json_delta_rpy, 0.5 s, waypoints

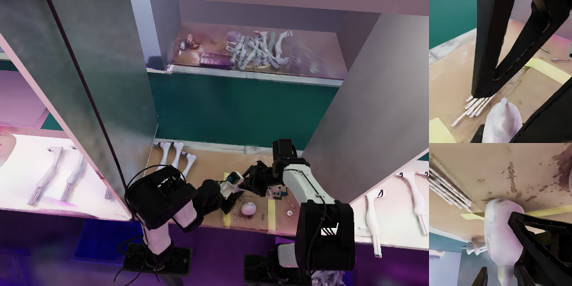R 253 -62 87, 15 64 -75, -97 24 1, 29. L 247 -53 38, 60 -69 -40, -75 -66 1, 31. Camera -158 19 902, 57 3 -82, 9 -100 3

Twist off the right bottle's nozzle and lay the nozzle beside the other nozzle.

{"right": {"position": {"x": -0.5, "y": 0.6, "z": 0.0}, "rotation": {"roll": 0.1, "pitch": 0.3, "yaw": 8.6}, "grip": 0.00}, "left": {"position": {"x": 0.0, "y": -0.4, "z": -0.1}, "rotation": {"roll": 0.0, "pitch": 0.0, "yaw": -4.8}, "grip": 0.21}}
